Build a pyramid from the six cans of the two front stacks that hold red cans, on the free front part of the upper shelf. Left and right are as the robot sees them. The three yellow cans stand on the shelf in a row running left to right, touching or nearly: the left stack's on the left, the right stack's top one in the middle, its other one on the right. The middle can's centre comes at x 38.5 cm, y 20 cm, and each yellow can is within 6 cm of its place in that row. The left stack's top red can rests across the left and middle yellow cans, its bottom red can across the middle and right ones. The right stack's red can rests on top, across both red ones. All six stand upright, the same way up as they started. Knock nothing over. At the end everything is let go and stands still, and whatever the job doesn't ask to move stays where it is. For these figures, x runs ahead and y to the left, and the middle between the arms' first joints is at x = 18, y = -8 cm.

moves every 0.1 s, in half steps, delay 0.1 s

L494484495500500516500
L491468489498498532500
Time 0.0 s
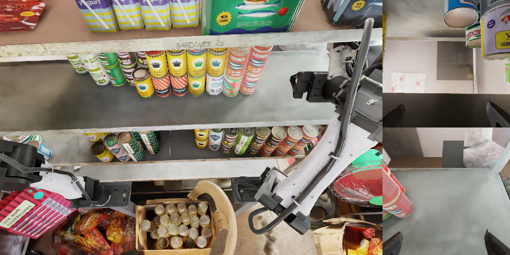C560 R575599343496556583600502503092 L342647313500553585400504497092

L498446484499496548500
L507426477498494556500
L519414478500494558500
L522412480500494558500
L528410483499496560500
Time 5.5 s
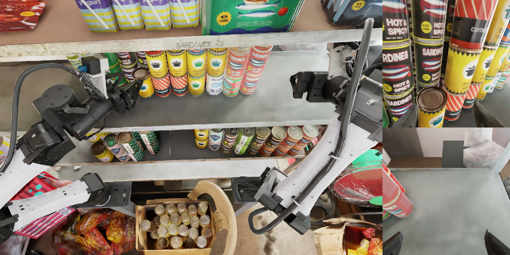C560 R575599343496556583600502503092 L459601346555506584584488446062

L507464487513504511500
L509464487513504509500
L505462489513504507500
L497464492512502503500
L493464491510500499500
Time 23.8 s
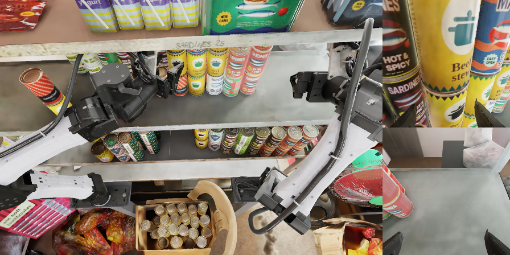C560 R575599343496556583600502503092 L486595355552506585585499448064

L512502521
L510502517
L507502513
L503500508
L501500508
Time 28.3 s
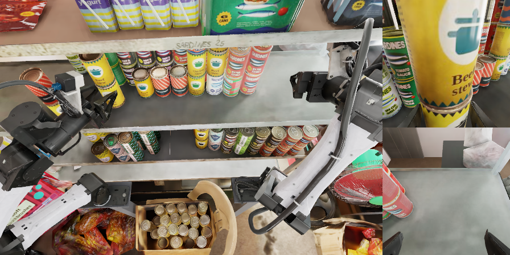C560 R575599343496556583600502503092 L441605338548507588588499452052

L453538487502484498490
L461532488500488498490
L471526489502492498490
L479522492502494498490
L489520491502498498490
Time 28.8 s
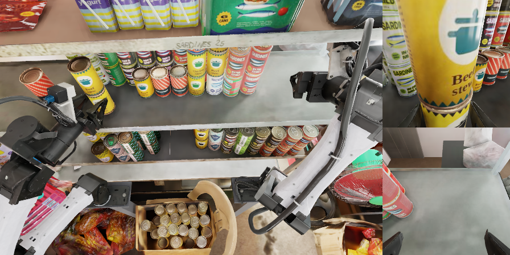C560 R575599343496556583600502503092 L432612337537508593593499463052

L493516491502498498490
L493512491
L495512493
L497512494
L499514494
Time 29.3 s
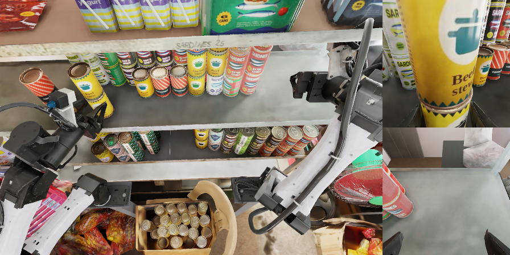C560 R575599343496556583600502503092 L431617336535508593593499464052

L499510494
L501506494
L502504496
L502504498
L502504498
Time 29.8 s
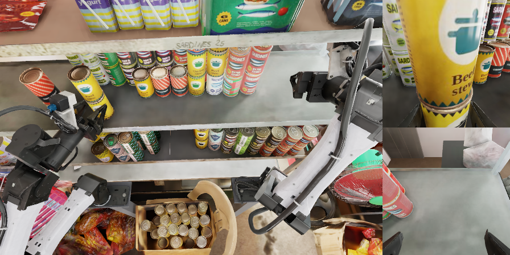C560 R575599343496556583600502503092 L430617336535507593594499465052

L502504498
L502504498
L502504498
L502504498
L502504500
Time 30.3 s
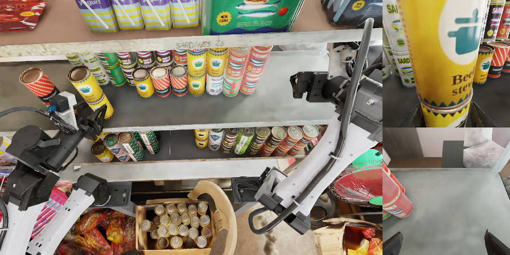C560 R575599343496556583600502503092 L430617336536506593593499464052

hold
hold
hold
hold
hold
L500502500498500500514
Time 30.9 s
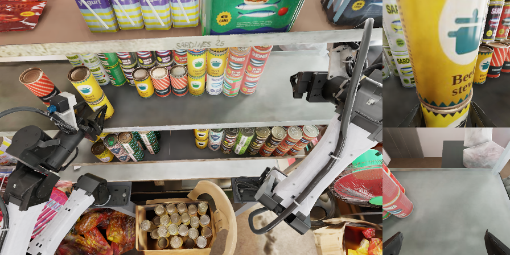C560 R575599343496556583600502503092 L431617336536506593593499464052

L500502500498500500510
L500502500498500500508
hold
L498500500
hold
L496488500500496498500
L494476497
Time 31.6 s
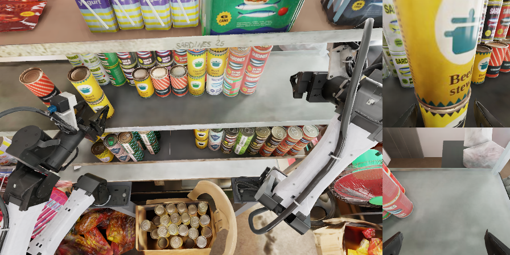C560 R575599343496556583600502503092 L431617336537506593593499463062

L492448497502494498500
L494422497504496498500
L494400501504496498500
L494394503
L498412502
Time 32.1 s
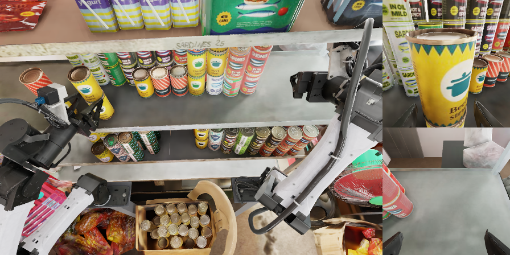C560 R575599343496556583600502503092 L430604335536505593593499464062

L498434502
L498464500
L500478502
L500488502
L498490502
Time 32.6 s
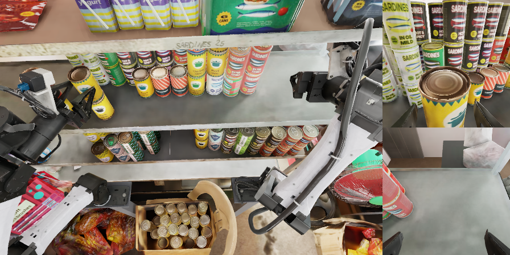C560 R575599343496556583600502503092 L430597335536505593593499464062

L498490502
L498490502
L498492502
L500496502
L500498500
hold
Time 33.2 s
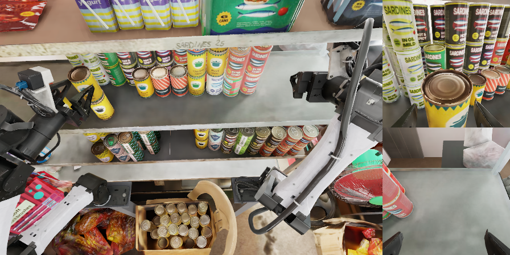C560 R575599343496556583600502503092 L430595335534504594594499466062

hold
hold
hold
L500500500500500500478
L500500500500500500478
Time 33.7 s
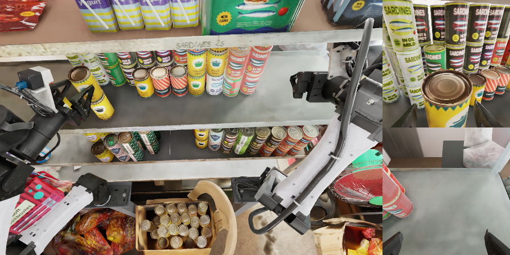C560 R575599343496556583600502503092 L430595335535504594594499466051

L500500500500500500489
L500500500500500500489
L500500500500500500489
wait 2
L500490500
L500478500
L484472498500492500490
L466468494504482498490
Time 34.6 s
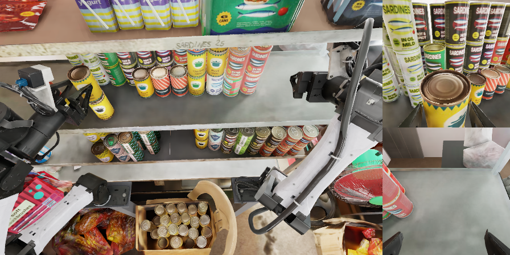C560 R575599343496556583600502503092 L430595336534508594594499466051

L453470491506476497490
L447474490508474497490
L451478489508476497490
L463478486508482497490
L472476481510488497490
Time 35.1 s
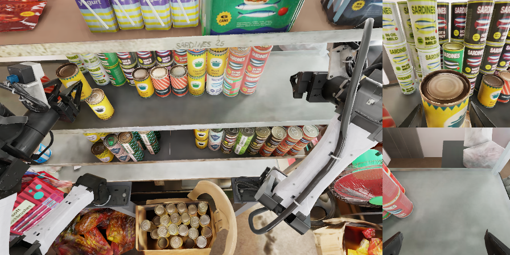C560 R575599343496556583600502503092 L423594336521510597598499479051

L476474483510488497490
L476476481510490497490
L476478483510488497490
L476478481510488497490
L476478481510490497490
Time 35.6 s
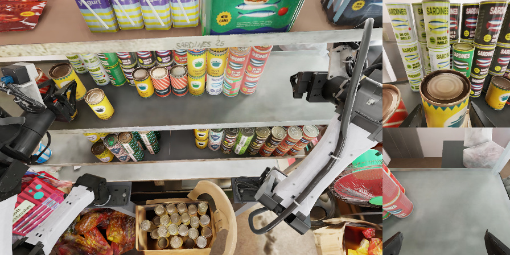C560 R575599343496556583600502503092 L419594336513509599599499487051

L480480484508490497490
L488480483508496499490
L494478483508498499490
L496476483510500497490
L496478485510500497490
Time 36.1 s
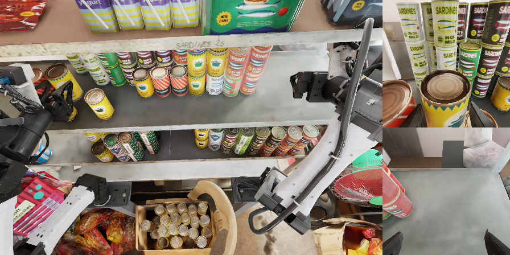C560 R575599343496556583600502503092 L417594335510509599600499490051

L493480487510500497490
L497482488508500499490
L503486492506504499490
L504492496
L504496498
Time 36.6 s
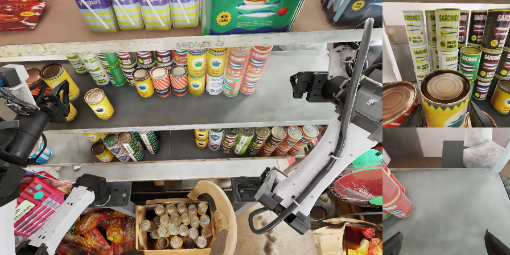C560 R575599343496556583600502503092 L416591334509505599600498491051

hold
hold
hold
hold
hold
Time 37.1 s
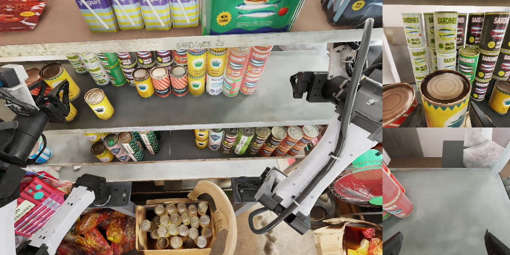C560 R575599343496556583600502503092 L417591334510505599599498490051

L498512500
L498524502
L498544504
L501568510494500501490
L505590513492500503490
L505594511492500503490
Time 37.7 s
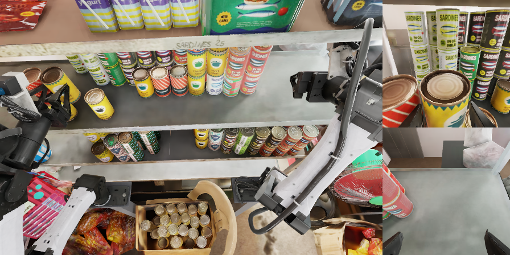C560 R575599343496556583600502503092 L417598333511502599599498489051

L499586510492498503490
L491574511494492501490
L493564509494494501490
L493558509494494501490
L495552510494496501490
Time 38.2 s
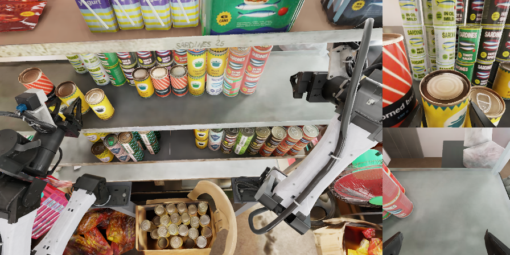C560 R575599343496556583600502503092 L417609333510502599599498490051

L497546510494496501490
L499540510494498501490
L497538510494496501490
L499540510494498501490
L497540510494498501490
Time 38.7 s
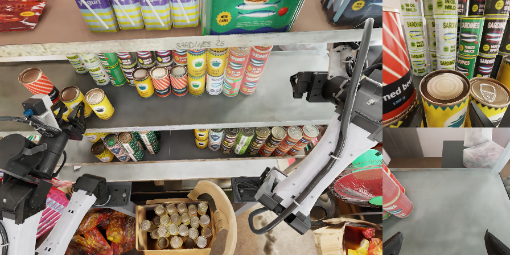C560 R575599343496556583600502503092 L417613333510502599599498490051

L497540510494498501490
L501532510494500501490
L505528509494502501490
L505524509494502501490
L503524508494500501490
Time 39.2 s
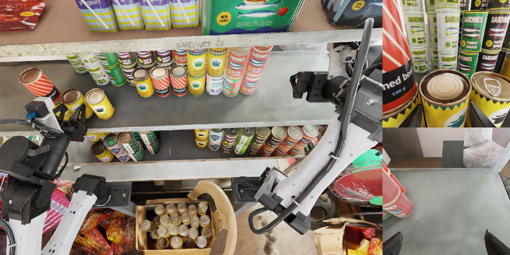C560 R575599343496556583600502503092 L416614333510502600600498491051

L501524510494498501490
L499524510494498501490
L495520508496496502490
L496510504
L498504502
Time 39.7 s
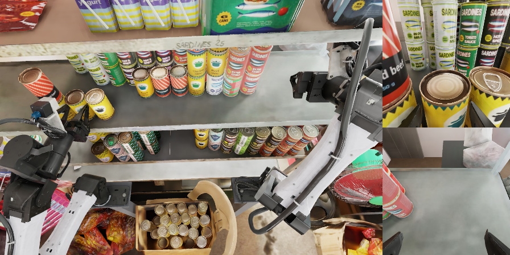C560 R575599343496556583600502503092 L417617334510504599599498490051

hold
hold
hold
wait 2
L502502500498500502514
hold
